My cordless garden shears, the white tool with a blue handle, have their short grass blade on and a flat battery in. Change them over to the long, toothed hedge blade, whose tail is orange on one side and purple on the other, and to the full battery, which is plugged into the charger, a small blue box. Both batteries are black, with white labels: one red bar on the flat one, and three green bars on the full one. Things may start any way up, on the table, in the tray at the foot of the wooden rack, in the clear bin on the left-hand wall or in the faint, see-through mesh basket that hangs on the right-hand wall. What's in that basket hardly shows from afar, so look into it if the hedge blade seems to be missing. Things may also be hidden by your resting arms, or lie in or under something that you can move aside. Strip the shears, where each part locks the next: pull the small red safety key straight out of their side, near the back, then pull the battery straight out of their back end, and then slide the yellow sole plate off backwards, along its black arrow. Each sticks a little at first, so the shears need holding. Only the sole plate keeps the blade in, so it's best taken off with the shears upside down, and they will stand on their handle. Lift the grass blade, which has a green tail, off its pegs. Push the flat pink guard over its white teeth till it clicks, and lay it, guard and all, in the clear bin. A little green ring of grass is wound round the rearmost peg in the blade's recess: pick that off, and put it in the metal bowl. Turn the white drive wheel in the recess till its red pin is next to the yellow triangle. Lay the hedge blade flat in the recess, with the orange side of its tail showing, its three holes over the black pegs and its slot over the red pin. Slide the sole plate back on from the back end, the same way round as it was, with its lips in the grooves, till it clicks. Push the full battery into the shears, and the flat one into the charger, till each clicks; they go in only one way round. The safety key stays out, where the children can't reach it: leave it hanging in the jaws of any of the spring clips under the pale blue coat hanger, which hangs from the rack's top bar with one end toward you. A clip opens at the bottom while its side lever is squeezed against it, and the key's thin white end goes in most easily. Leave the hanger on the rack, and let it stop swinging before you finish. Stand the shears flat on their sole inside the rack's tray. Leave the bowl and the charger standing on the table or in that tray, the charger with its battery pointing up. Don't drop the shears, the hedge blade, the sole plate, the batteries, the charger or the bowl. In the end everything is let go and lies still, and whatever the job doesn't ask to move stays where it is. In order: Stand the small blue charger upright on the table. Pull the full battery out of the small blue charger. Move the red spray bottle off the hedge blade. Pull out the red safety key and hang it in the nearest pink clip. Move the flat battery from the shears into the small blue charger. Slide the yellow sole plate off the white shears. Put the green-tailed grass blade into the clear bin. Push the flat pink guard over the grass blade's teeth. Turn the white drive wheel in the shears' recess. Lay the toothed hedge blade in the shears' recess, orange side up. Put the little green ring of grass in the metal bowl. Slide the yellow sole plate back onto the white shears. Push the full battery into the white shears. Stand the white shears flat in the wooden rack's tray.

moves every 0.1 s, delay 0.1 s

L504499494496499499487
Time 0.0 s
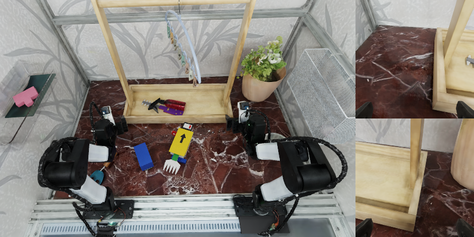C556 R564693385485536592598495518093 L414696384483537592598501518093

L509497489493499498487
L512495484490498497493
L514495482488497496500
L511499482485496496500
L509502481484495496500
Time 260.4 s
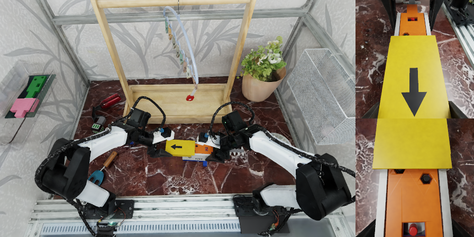C556 R525696339439579505509500600072 L488691341583556492491499400069

L504500501
L502500501
L502500502
hold
hold
hold
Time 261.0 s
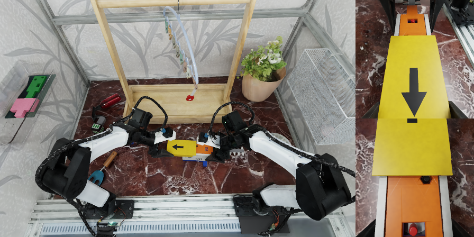C556 R525696339439579505509500600072 L489691341583556492491499400069

hold
hold
hold
L504500500
L510501499
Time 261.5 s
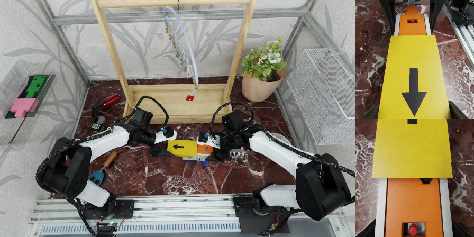C556 R525696339439579505509500600072 L489691341582556491490499400069

L519501498500500500500
L525501497
L529501497
L531500497
L528501497
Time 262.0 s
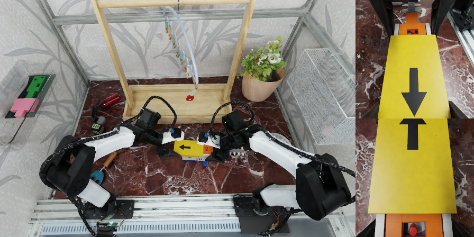C556 R525696339439579505509501600072 L497691340582557492490500401069

L525501497
L521501497
L518501498
L515501498
L511501498
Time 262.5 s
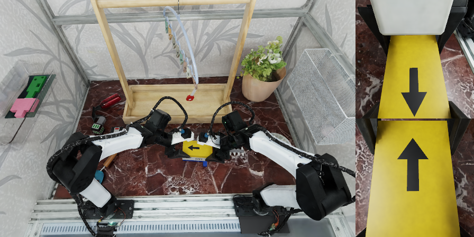C556 R525696339439579505510501600072 L506691340581558492491499400069

L510501498
L510501498
L510501499
L507501499
L504501500
L501501500
L498502501
L496502501
L496502501
L498502499
L498502499
L498502499
L498502499
L498502499
L498502499
L498502499
L498502499
L499502499
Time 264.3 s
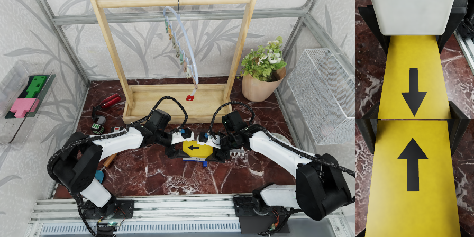C556 R525696339439579505510501600072 L506691340582557491490499400069

L499502499
L499502499
L499502499
L499502499499499500523
L499502499499499500523
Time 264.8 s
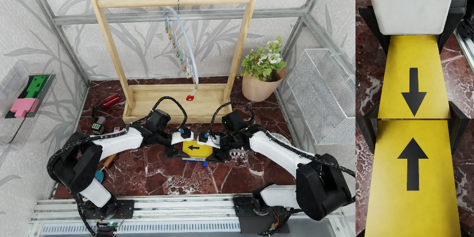C556 R525696339439579505510501600072 L505691340582557491490499401073

L500500500500499500515
L502494503
L503493503
L503493503
L503493503
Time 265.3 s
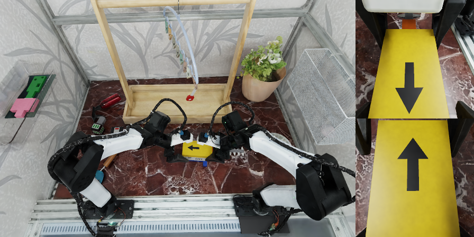C556 R525696339439579505509501600072 L505693339581558490490497401092

L503493503
L489478504
L476463504
L463463503502495498500
L457473498501492498500
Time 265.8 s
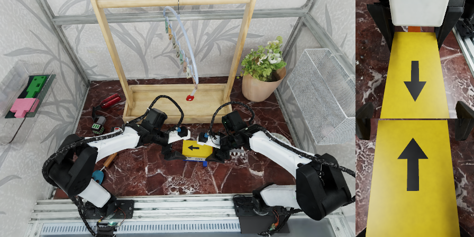C556 R525696339439579505509501600072 L501687341582557494494499400092

L454491490498490500500
L453506487496489502500
L453510488496487501500
L454510490497486500500
L468508491497491500500
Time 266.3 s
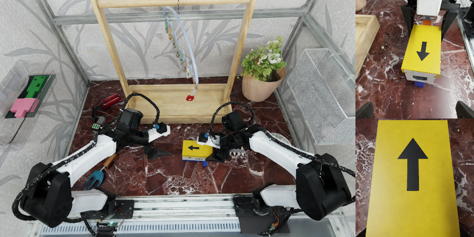C556 R525696339439579505509501600072 L482681341583554511512502401092

L470507491497491500500
L467508491497490500500
L457511490496486499500
L470509490497491499500
L471509489497492499500
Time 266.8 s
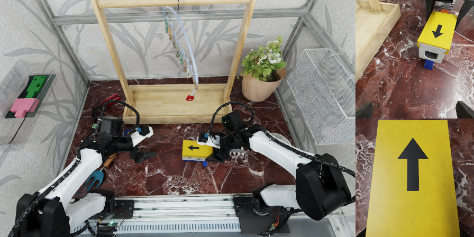C556 R525696339439579505509501600072 L467681341580553529532503405092

L468510489497491499500
L459510489497488499500
L472509488497493499500
L475510486497494499500
L472511485497493498500
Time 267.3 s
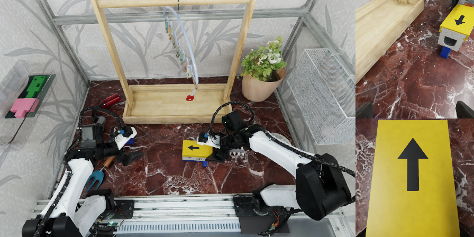C556 R525696339439579505509501600072 L453682341573553543549503413092

L462511486497489498500
L476508486497494498500
L479508485497495497500
L476506486498494497500
L465506489499489497500
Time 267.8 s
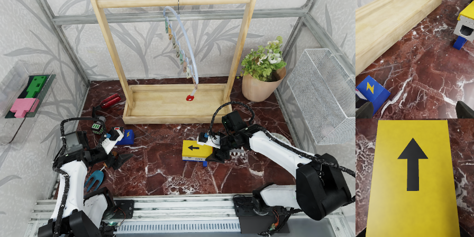C556 R525696339439579505509501600072 L438684339564553555563504423092

L478503490500494497500
L480500493501495497500
L476499495502494497500
L465498497502489497500
L478498497502494498500
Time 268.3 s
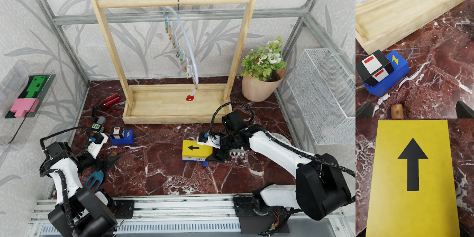C556 R525696339439579505509501600072 L423686338553553566577502436092

L481500503502494497500
L478501508502492498500
L468503514502488497500
L472502512501490497500
L477503517501491498500
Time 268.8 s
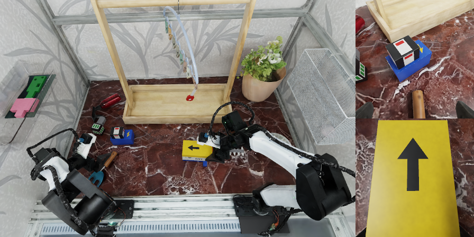C556 R525696339439579505509500600072 L411689340544553572585501447092

L479504522501492499500
L478507527500490499500
L476511528499489498500
L476515531497489498500
L477519535497488498500
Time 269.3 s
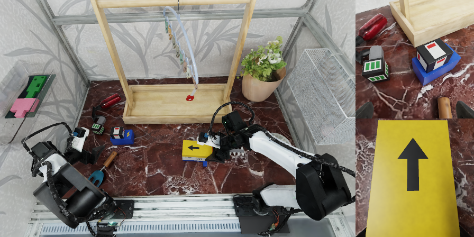C556 R525696339439579505509500600072 L402690349536551578590503457092

L479520537497489499500
L481515530498490500500
L482513527498490501500
L483510524498491501500
L486509523498493501500
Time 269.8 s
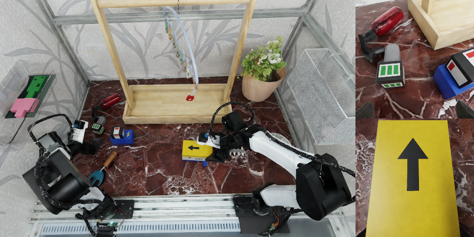C556 R525696339439579505509500600072 L396696361529553579594499466092

L486507520499493502500
L487505518499494502500
L489504514499495502500
L490504513499496502500
L491505511499497502500
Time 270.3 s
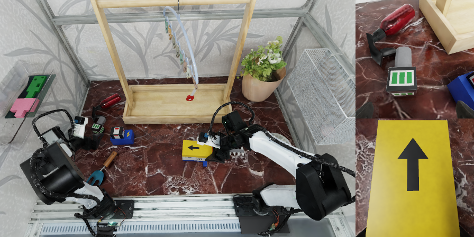C556 R525696339439579505509500600072 L392699367524555580596499472092

L493505511499497501500
L493506510499497501500
L495504509
L495503506
L496502504
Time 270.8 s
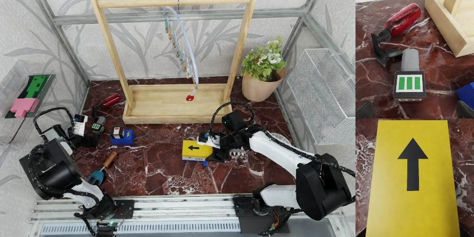C556 R525696339439579505509500600072 L391700370522555581597500474092

L497503503
L498503503
L498503502
L498503502
L499502501
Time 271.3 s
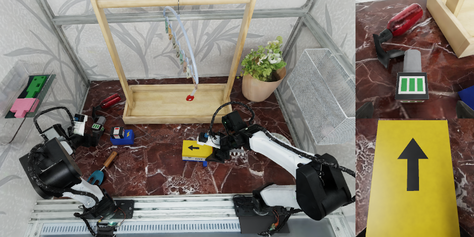C556 R525696339439579505509500600072 L390700371521555581597500475092

hold
hold
hold
L500500500500500500495
L500500500500500500495
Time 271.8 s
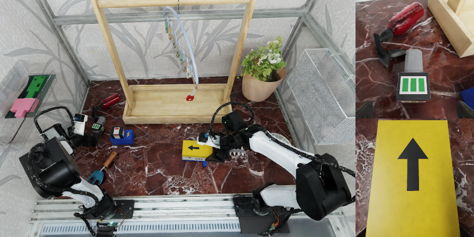C556 R525696339439579505509500600072 L390701371520556580597500475091

L500500500500500500490
L500500500500500500490
L500500500500500500490
L500500500500500500491
L500500500500500500494
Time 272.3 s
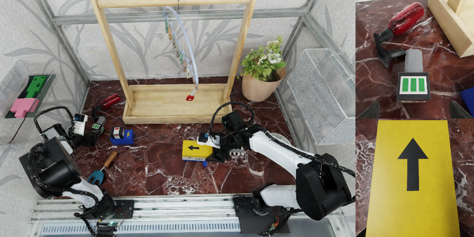C556 R525696339439579505509500600072 L390701371520556580597501475075

hold
hold
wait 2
L501508506
L502515511
L503517512
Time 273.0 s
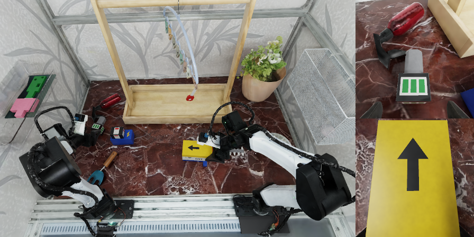C556 R525696339439579505509500600072 L390702372521556580597500475071

L501514511
L499509510
L499508509
L499508508
L499506506
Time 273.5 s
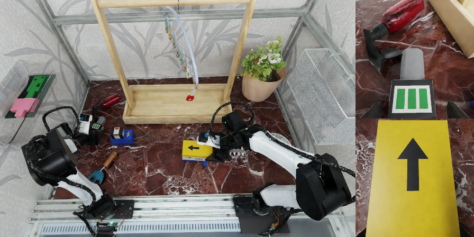C556 R525696339439579505509500600072 L391708376521556580597500474071

L499506506
L499506506
L499506506
L499504505
L498501504
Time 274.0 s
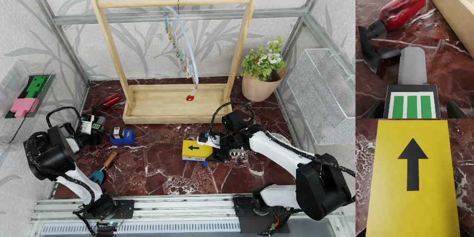C556 R525696339439579505509500600072 L392711378521556580597500475071

L498500503
L499500502
hold
hold
hold
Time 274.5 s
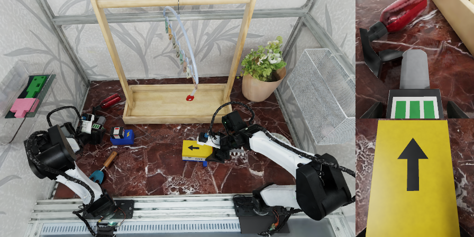C556 R525696339439579505509500600072 L391711379520556580597501475071

hold
L500501499500500499460
L500501499500500499460
L500500499500500500460
L501500499500501500460
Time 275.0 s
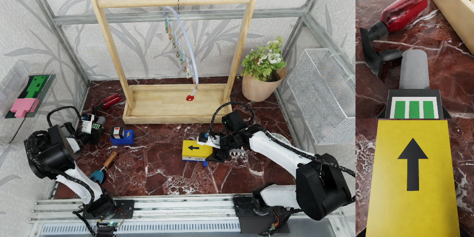C556 R525696339439579505509500600072 L391711379520556580597501475044

L501500499500500500460
L500500499500500500460
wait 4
R500483500502499501490 L502483496500500498490
R500467501504498501490 L503466493500499496490
R500462502509497502490 L509456485501498491490
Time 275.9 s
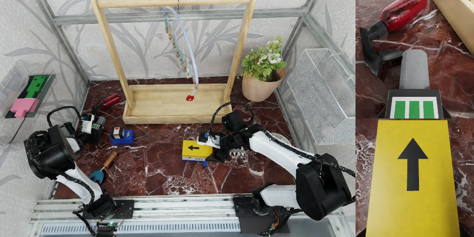C556 R526696339439579505509501600072 L392710378521557580597499475044

R497459506515495504490 L512449481503497487490
R492458511521493508490 L514456478503497483490
R489458516524492510490 L521466473501497479490
R488460518527492511490 L525470470500497476490
R488462519526492512490 L525471472501498478490
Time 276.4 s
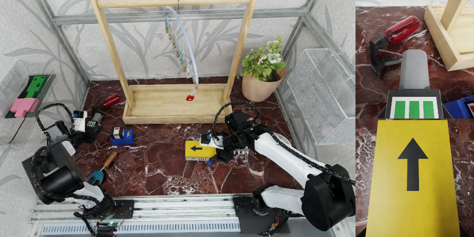C556 R528691337442581510505492600072 L395694371523551583597487480044

R487463519528491512490 L525468472502498478490
R486461521529490512490 L526469472502498477490
R485461521529491513490 L525473473501498478490
R485458523531491513490 L529475473501499477490
R485456523532491514490 L531475472501500475490
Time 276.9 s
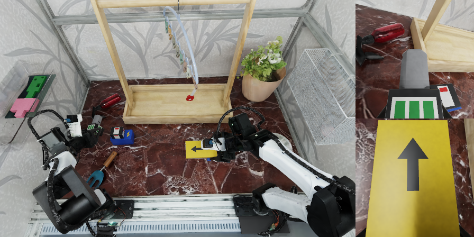C556 R528689338439577519497474596072 L403684361530543585593466485044

R485455523531491513490 L529479474500501477490
R484453523532490514490 L534479479500504477490
R483451523534489514490 L541481483500508476490
R484451521532490514490 L539485487499509479490
R483448521533489515490 L543486493499513480490
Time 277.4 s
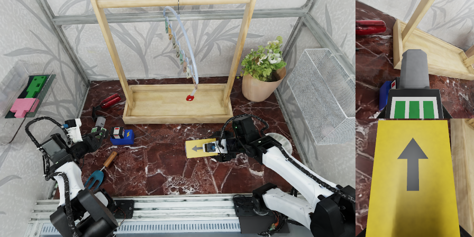C556 R529688341435570530491455589072 L414677353540535585582444485044

R482444521535488516490 L545486498499515480490
R482445520532489515490 L537488500500513484490
R482443519534488515490 L536486499501514485490
R482440519537487516490 L538483500501515486490
R483443517534488515490 L532485500502513489490
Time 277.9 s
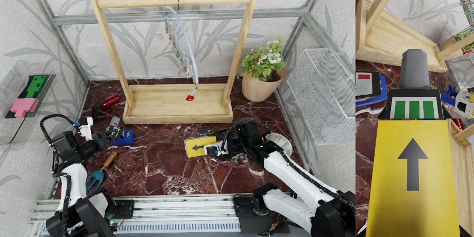C556 R528686344430561537487438577072 L429675353559528576564427476044

R483440517536487515490 L536485496501515488490
R483437517538486515490 L537484494500516487490
R484438515535488515490 L530486494500513490490
R485437515537487515490 L533486491499516489490
R485435514539486515490 L536485488498517489490
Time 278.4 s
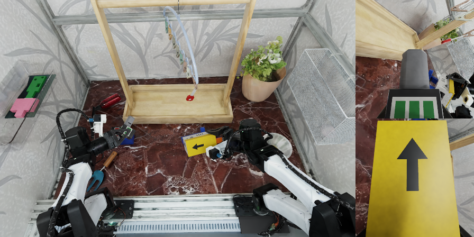C556 R527683347424549542485423562072 L443672352576521562548418469044

R486438513536488514490 L529487489499514491490
R487437513538487513490 L532487484498516490490
R487437512539486513490 L533486482497517490490
R489440510536488512490 L527488485498514492490
R489439509538488512490 L529487480497516492490
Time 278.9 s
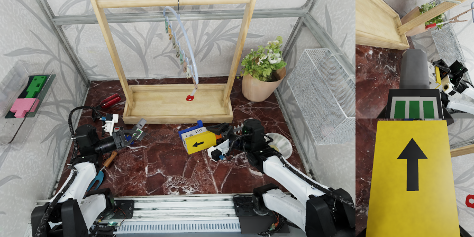C556 R525679350417535544486411543072 L456670347589514544531410468044

R489437508541487512490 L530487477496517492490
R490440507537488511490 L524489481497514493490
R492439507539488510490 L526490476496516493490
R492436506542488511490 L526489473495517493490
R493440504538489510490 L521489478497514495490
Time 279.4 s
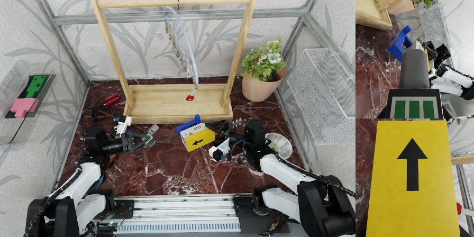C556 R524674353412521543488403523072 L467669339596509525517406472044

R494442503539489509490 L521489474496516495490
R495441502539489509490 L519490474496515495490
R496444502538490509490 L518491475496514495490
R497448500532493507490 L519492481497512496490
R497449497528495506490 L518490489499509496490
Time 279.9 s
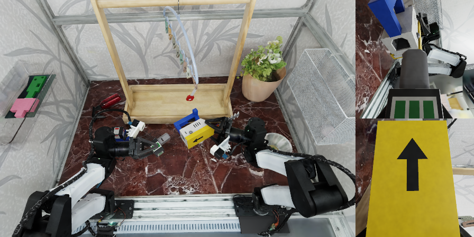C556 R523670355408507537493400502072 L476668330600505504506402479044

R498452497524496505490 L517489494500507497490
R499457498522498505490 L514488498502504497490
R499459499520498505490 L512487501504502497490
R499460500519499505490 L508487503505500497490
R500464501517499504490 L507486507505499497490
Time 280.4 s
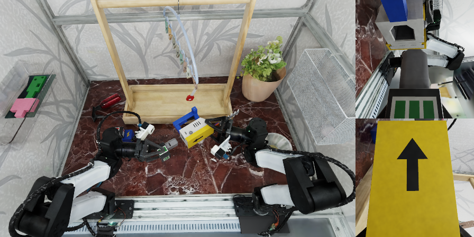C556 R522666354406502534495400492072 L482668326600503493502401486044

R500468501514500504490 L507486509506498497490
R501475502511501503490 L509486510506498498490
R501485501507501502490 L509486511507498498490
R501494502503501501490 L507486510507497498490
R501499502 L504489509506497498490
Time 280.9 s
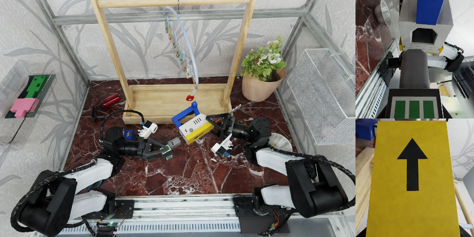C556 R522658353405494532499402478072 L484667327600503492502401486044

R501501503 L502490506506497498490
R500502503 L502489506506498498490
R500502503 L502489505506498498490
R500502502 L502489505506499498490
R500503502 L501490504506499498490
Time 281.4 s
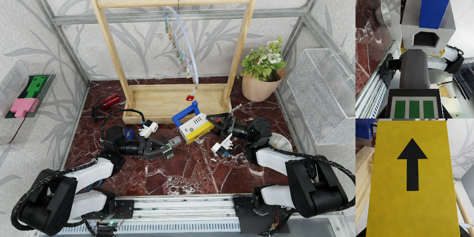C556 R522657353406493532499403477072 L485667328600503493502401485044

R500503502 L501492503505499498490
R500503502 L500496501503499499490
R500503502 L500498500
R500503501
R500502501
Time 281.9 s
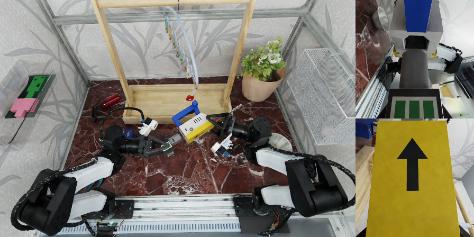C556 R522657354406493533499403478072 L485665329600502494501402481044

hold
hold
hold
hold
hold
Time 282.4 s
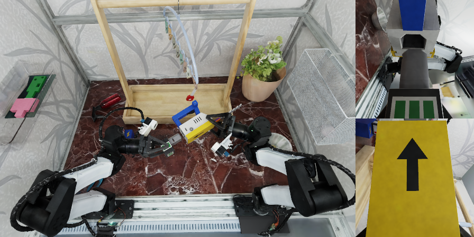C556 R522658354406493533499402478072 L485664329600501494500402480044

hold
L501502503
L503502505501500499490
L504502507
L505502509503499498490
L503499507503499498490
L502497505502499498490
L501497503
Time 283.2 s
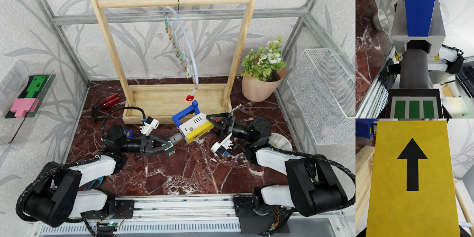C556 R522658354406494533499402478072 L486666330600501495500402478044

L501498502
L501499502
L501500502
L500500502
hold
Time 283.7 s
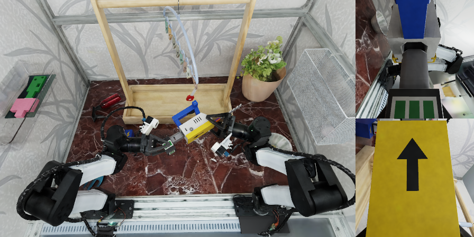C556 R522658354406494533499402479072 L487665331600500495499403477044

hold
hold
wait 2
L501501501
L503500502
L503500502
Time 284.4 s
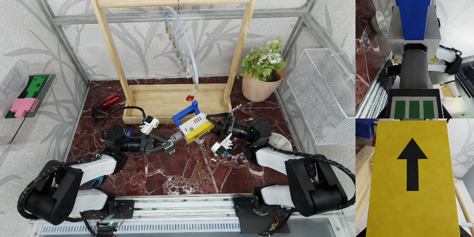C556 R522658354406494533499402479072 L487665331600500495499402478044

L504499502
L503499501
L502500501
hold
hold
